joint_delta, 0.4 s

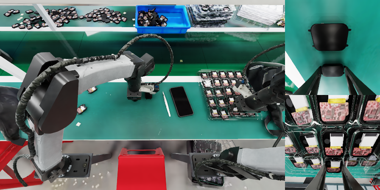R joints -32 96 55 -51 0 -32, 222 -450 36, -3 2 -100, -1 -100 -2, 35. L joints -42 128 96 -58 0 48, 313 32 13, -1 2 -100, -100 0 1, 57. Camera 57 -2 562, 42 -1 -91, 0 -100 1

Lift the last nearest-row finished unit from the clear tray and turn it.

R502495513477502502465 L500485526462500499501
